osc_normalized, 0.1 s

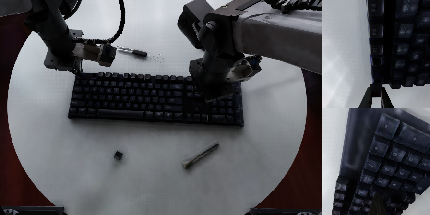R 301 -114 42, -1 0 -100, -95 -32 1, 0. L 367 210 48, -2 1 -100, -100 6 2, 15. Camera 59 -8 549, 38 0 -93, 1 -100 0

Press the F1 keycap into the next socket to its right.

[-0.003, 0.001, 0.000, 0.000, 0.000, 0.000, 1.00, -0.001, -0.008, -0.005, 0.000, 0.000, 0.000, 1.00]
